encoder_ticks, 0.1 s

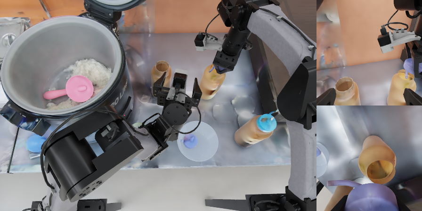R joints 16 139 128 -78 1 -49, 459 -178 254, 2 0 -100, 90 -43 2, 56. L joints -55 119 47 66 -40 -6, 373 -18 306, 96 -25 -8, -25 -97 1, 92. Camera 36 70 885, 40 -3 -92, -3 -100 2
2230,3631,3507,1166,2059,1491,56,1428,3406,2587,2798,1594,1983,92

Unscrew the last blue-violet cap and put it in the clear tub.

2256,3570,3438,1234,2056,1529,16,1441,3314,2546,2733,1546,1983,92
